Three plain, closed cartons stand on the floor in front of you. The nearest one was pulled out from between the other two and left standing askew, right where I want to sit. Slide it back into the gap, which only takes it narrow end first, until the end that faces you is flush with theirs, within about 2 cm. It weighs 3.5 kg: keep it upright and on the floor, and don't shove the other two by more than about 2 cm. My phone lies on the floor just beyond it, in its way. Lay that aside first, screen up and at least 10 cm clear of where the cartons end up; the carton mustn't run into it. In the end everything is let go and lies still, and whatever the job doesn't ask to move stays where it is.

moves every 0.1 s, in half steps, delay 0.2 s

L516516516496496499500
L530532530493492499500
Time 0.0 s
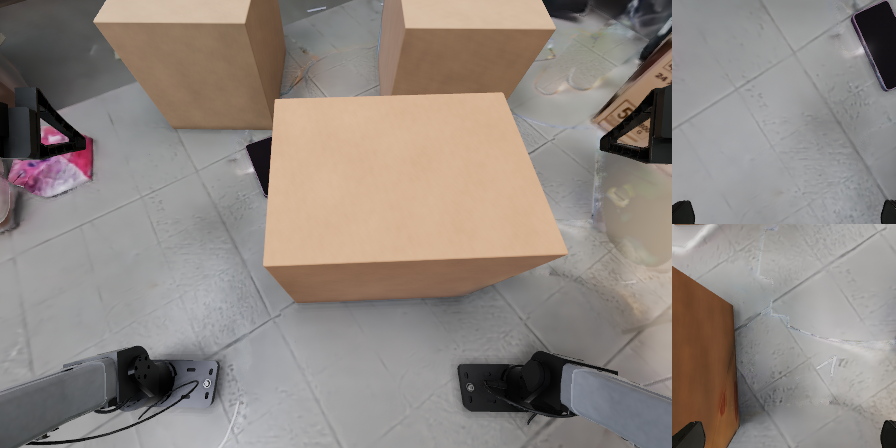C566 R588563301499588547600502498092 L411564303501590543600499500092

L544548544489488497500
L547556547487482496500
L545556548489478497500
L544556547489478497500
L544556547490476499500
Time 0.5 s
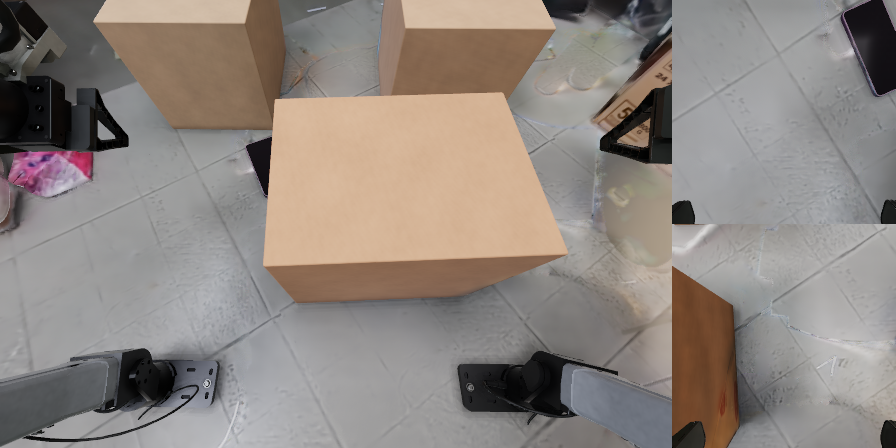C566 R588563301499588547600502498092 L420572311502593537600497502092

L545556545489476500500
L547556544489476500500
L545556545490476499500
L545552548493478499500
L531530534497482500500
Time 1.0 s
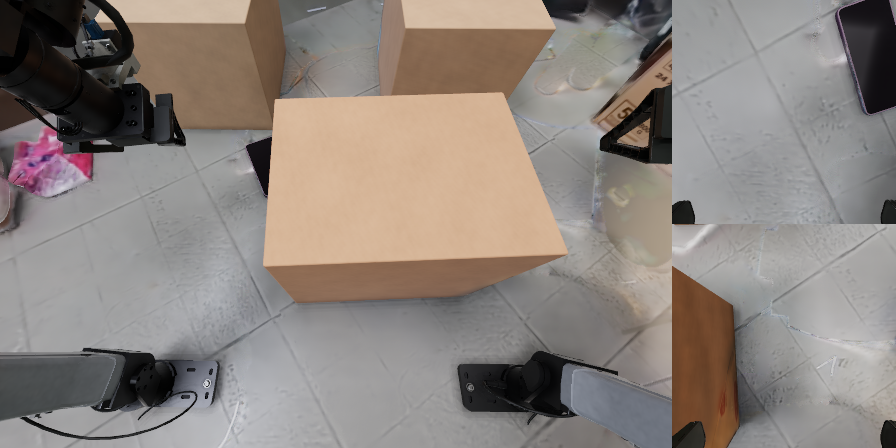C566 R588563301499588547600502498092 L429584320499596529599498511092

L534526537500482500500
L540524545501482499500
L551534554500482497500
L554544554499480499500
L554544554499480499500
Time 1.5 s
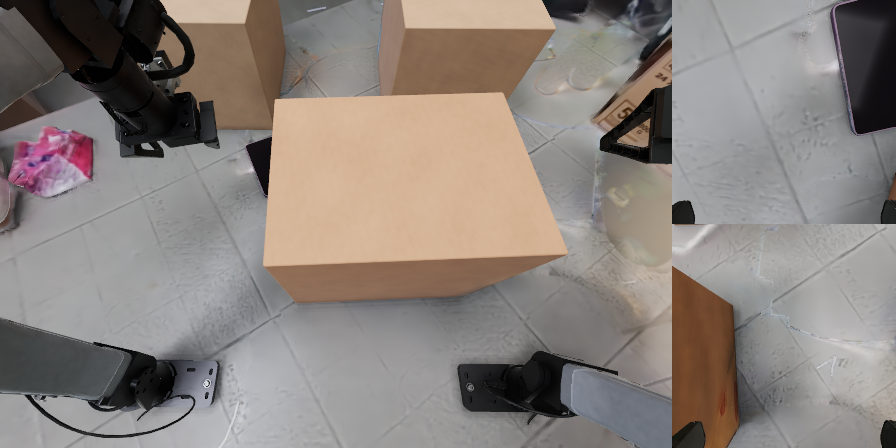C566 R588563301499588547600502498092 L437594326497597522598499520092

L554540554500480500500
L554542554501480499500
L555542555501480499500
L556544554501480499500
L540526540501484499500
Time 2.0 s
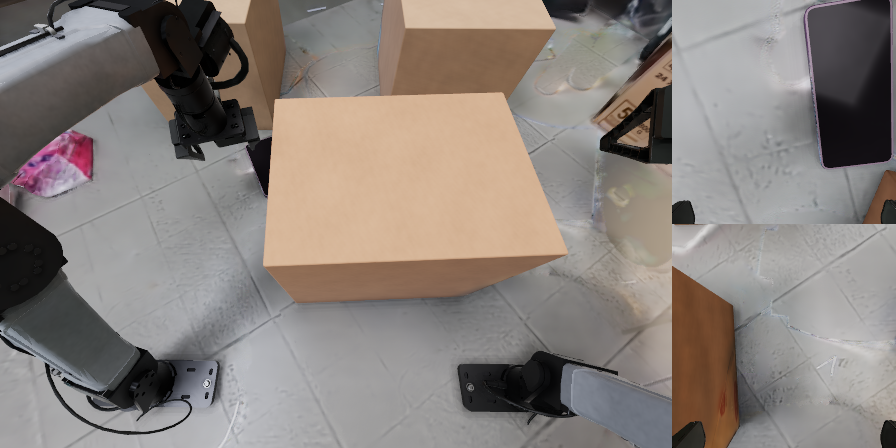C566 R588563301499588547600502498092 L447607335495599516596500529092

L534526534501486499500
L531524537504486499500
L535530535503488500500
L535532530500490500500
L530524527503490500500
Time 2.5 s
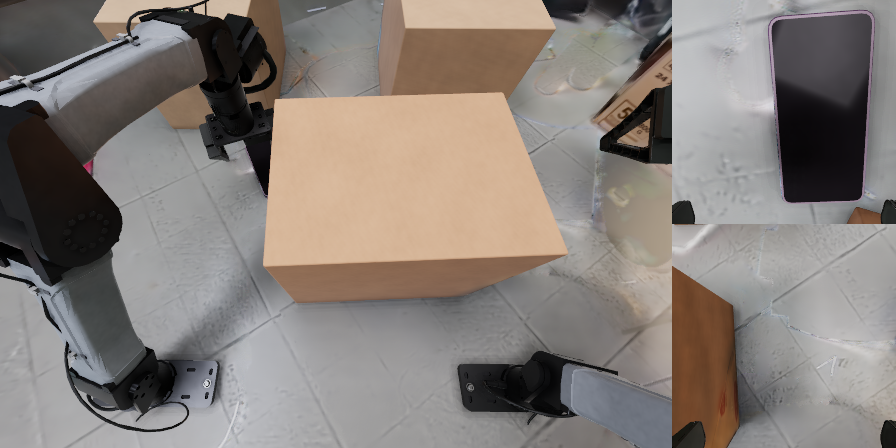C566 R588563301499588547600502498092 L455616342494599512593501537092

L520518523504492499500
L514514517504494499500
L513512516506496500500
L511514511
L510518507
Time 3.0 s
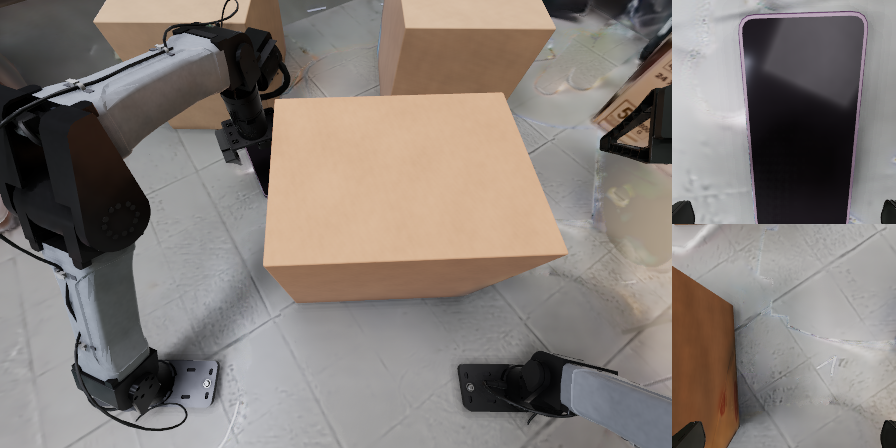C566 R588563301499588547600502498092 L458621345494599512592501540092

L507524504
L504528499
L504526496
L504520496
L504514499
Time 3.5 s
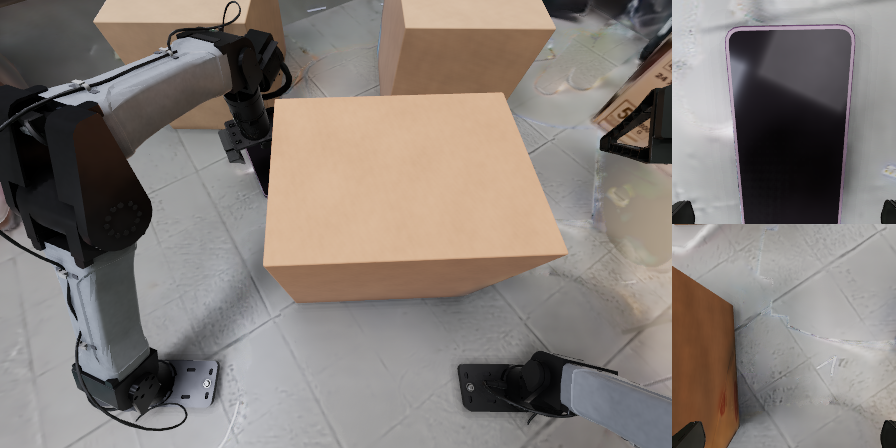C566 R588563301499588547600502498092 L458623346495599514591499541092

L504514499
L504514499
L504512499
L504510499
L501506499
hold
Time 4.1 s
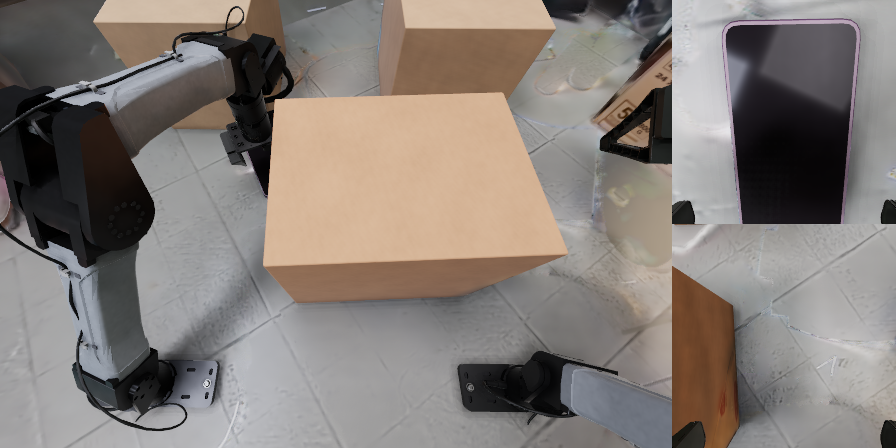C566 R588563301499588547600502498092 L459624346494599513591500541092

hold
hold
hold
L500520506
L500540514
L497552511
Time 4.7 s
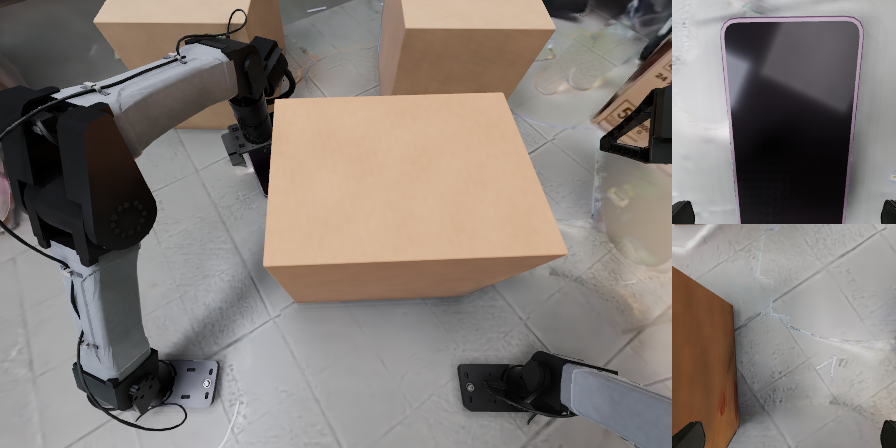C566 R588563301499589547600502498092 L459625346494599514591500541092

L494554503
L494542500
L493532501
L493518501
L493510499
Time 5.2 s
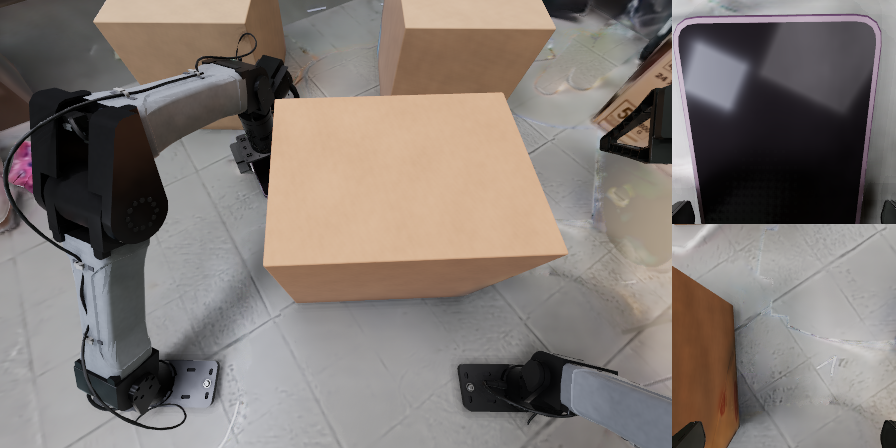C566 R588563301499589547600502498092 L460635348493599514591500541092

L493502501499500499494
L493502501499500499494
L494502500499500499487
L496500501499500499487
L497500500499500499487
